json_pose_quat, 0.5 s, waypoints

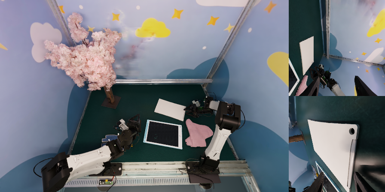R 407 -296 38, 30 74 -60, -25 -55 -80, 50. L 244 99 218, 92 -37 -10, 15 11 98, 60. Camera -128 76 900, 63 -2 -77, -2 -100 1
{"right": {"position": [0.407, -0.296, 0.038], "rotation": [0.438, -0.877, 0.181, -0.079], "gripper": 0.050}, "left": {"position": [0.244, 0.099, 0.218], "rotation": [0.583, 0.579, 0.464, 0.331], "gripper": 0.060}}

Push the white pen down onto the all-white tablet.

{"right": {"position": [0.394, -0.323, 0.077], "rotation": [0.413, -0.890, 0.180, -0.077]}, "left": {"position": [0.244, 0.098, 0.218], "rotation": [0.584, 0.581, 0.463, 0.326]}}
